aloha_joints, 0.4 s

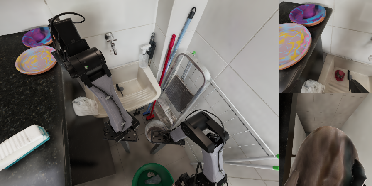R joints -148 93 43 -37 50 -91, -273 -174 264, -42 64 -65, -84 -54 2, 60. L joints 42 73 130 -85 0 -1, 183 314 707, 65 59 -49, 67 -74 0, 69. Camera -182 39 1055, 51 1 -86, 6 -100 2
[0.731, 1.276, 2.264, -1.487, 0.005, -0.010, 0.75, -2.585, 1.626, 0.754, -0.650, 0.879, -1.596, 0.65]

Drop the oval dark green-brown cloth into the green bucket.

[0.731, 1.276, 2.264, -1.487, 0.005, -0.010, 0.75, -2.584, 1.623, 0.752, -0.667, 0.874, -1.595, 0.61]
